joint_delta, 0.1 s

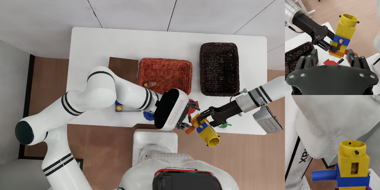R joints 54 66 58 61 136 -105 48, 233 -125 326, -48 64 -59, 49 76 43, 44. L joints -65 -67 -68 -91 -130 71 241, 254 -43 417, -20 -78 -60, -90 39 -20, 58. Camera 275 115 955, 8 1 -100, 5 -100 -1

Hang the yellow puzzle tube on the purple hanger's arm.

R500500500500500500500456 L474449495554489550594501
